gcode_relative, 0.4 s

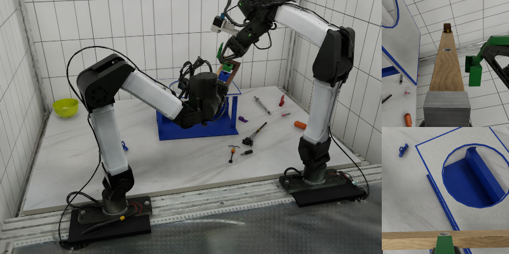R 312 -92 321, 34 60 -72, 86 -50 -1, 9. L 220 -56 259, 87 -49 -1, -12 -24 96, 24. Camera -759 259 685, 85 -19 -49, -22 -98 0

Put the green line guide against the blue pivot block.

T1 G91 G1 X2.0 Y2.5 Z-9.9 A-0.3 B0.0 C0.1 S0.0
T2 G91 G1 X-0.2 Y-0.2 Z0.0 A0.0 B0.0 C0.0 S0.0
